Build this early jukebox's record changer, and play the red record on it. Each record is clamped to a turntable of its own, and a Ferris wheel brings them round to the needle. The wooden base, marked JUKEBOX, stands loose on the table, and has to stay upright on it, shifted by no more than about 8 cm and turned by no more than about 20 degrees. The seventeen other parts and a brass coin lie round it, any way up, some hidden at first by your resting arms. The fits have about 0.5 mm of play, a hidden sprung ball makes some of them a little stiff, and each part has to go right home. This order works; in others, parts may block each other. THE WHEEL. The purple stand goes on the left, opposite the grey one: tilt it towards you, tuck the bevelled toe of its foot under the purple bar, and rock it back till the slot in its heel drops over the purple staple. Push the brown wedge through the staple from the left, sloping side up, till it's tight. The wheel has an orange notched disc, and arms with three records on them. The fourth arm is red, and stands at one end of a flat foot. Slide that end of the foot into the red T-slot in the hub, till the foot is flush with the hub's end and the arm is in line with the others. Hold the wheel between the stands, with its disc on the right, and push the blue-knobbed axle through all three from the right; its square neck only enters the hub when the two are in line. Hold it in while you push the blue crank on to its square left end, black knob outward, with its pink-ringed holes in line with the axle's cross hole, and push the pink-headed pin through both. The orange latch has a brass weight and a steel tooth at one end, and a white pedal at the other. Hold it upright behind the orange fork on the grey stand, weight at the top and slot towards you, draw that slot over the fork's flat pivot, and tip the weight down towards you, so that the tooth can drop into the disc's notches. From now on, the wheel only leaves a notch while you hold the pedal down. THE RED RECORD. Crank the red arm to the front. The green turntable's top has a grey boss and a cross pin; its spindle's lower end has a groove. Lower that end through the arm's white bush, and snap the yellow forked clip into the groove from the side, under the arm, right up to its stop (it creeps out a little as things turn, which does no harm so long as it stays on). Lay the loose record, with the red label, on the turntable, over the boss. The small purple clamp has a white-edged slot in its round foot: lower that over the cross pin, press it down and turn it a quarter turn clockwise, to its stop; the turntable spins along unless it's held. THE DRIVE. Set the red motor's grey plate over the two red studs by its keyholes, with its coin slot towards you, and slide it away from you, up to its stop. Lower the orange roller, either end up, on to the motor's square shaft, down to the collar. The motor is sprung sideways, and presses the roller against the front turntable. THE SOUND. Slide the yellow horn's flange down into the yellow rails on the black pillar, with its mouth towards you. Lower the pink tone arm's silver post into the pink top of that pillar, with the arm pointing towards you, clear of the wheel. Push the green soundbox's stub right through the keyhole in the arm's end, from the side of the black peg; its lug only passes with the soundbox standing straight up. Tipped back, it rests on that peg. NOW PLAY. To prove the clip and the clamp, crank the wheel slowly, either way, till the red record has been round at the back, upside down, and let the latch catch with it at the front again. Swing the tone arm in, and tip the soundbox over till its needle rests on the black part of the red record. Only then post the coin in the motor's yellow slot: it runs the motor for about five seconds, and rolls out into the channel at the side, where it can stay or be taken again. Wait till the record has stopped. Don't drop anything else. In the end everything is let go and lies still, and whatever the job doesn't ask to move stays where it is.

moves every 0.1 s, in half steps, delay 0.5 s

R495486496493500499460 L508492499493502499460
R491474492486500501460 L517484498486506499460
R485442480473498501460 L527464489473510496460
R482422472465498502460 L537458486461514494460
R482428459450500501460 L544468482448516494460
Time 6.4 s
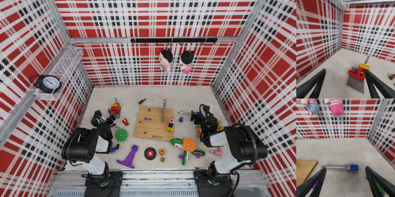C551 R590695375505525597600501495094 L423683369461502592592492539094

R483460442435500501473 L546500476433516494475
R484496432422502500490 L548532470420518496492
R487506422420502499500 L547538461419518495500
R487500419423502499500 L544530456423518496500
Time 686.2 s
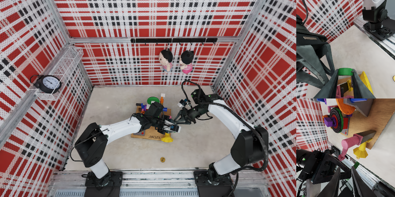C551 R540672340427567490568574499028 L541676334587550497469549419033

R483496486479518503500 L492502525498494499490
R489498485486510501500 L497498523500494497490
R493498484490504502500 L499496523503494497490
R492500481493500502500 L499496523503494497490
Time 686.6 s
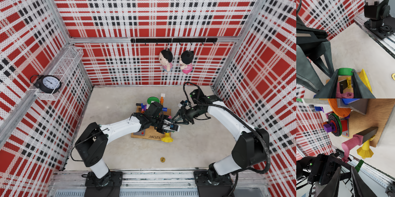C551 R538671341425566494566573481028 L540677335585552498469547417033

R492500481 L499496523503494497490
R494500479 L501496521503496497490
R495500481 L500496518
R495502481494496501500 L502496517503496497490
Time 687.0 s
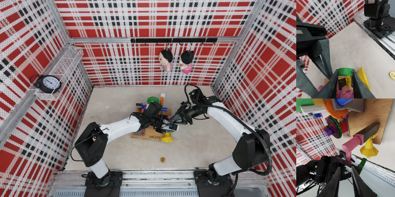C551 R536671342424565496563571468028 L538678336585553498469545416033

R497502482493496499500 L503498518504496498490
R497502482493498499500 L504498517504494498490
R497504482493498499500 L504498517504494498490
R501506493497498497500 L507494511504498495490
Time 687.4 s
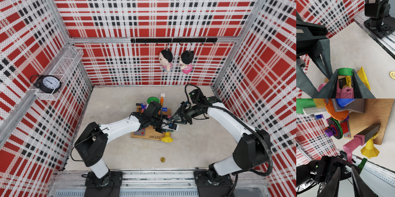C551 R536670342423564497562572469028 L538678336585553498470545416033

R506506505501498496500 L510488503504500493490
R512508517504498493500 L514482496502502491490
R516512531509498489500 L517478488502504488490
R523514548513500487500 L522470479501508486490
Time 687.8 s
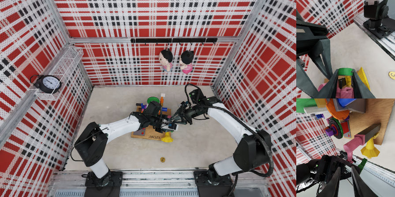C551 R536670342423564498562573469028 L538678336585552497469544416033

R527518559517502486500 L524466471501512483490
R527520556517502486500 L522470467500512484490
R527516556520502485500 L519474464499514486490
R527512561521504487500 L516474462497514487490
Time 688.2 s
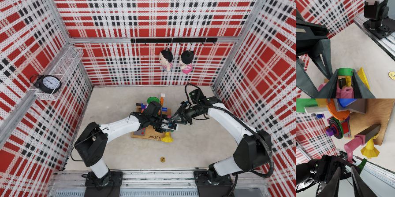C551 R536670342424564498562573470028 L538678336585552497470544416033

R528508567524504486500 L513478459498514490490
R529506568524506486500 L512482458496514492490
R524506562522504489500 L509486458495514493490
R523506558522504489500 L507490451493514496490
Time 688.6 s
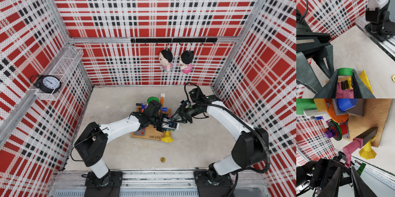C551 R537672344426567497565571472028 L540675336588548497472546416033

R523506558520504491500 L506492445490516497490
R523504558520506491500 L506492443490516497490
R523502558520506491500 L505494444490516497490
R519502555520506491500 L503496446488516498490
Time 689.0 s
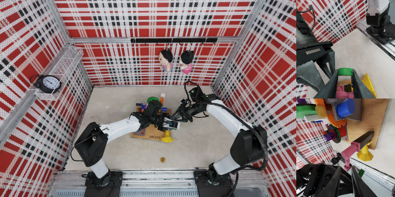C551 R538672347427569499567570475028 L542672337590543497473550418033

R518502554519504492500 L501502449489516501490
R519502552519504492500 L499504450489514501490
R518500551519504492500 L500504453490514502490
R514500543515504494500 L498506455490514502490
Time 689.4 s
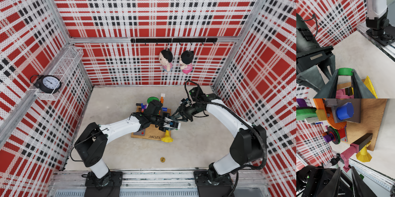C551 R539673348428569499568570476028 L543670335591540496473551418033

R508500528511502496500 L498506455490512502490
R504502514507502498500 L498506455490512502490
R503502505 L498508462492510504490
L496506476492508504490
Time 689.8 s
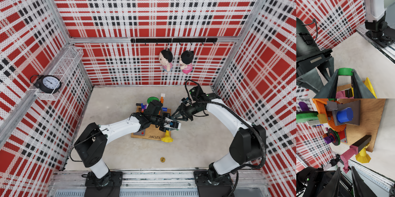C551 R540673351429571503569569478028 L543669334592539494473551418033

L496508489495504503490
R499502494 L497508495
R499502494 L498506499
R499502494 L499504502
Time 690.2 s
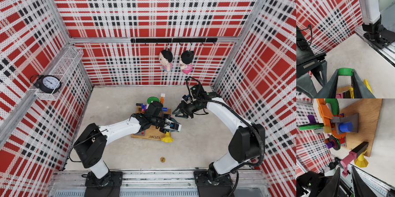C551 R541673354431572507570569481028 L544669331592538491471550419033

R499502494
R499502494
R499500494
hold
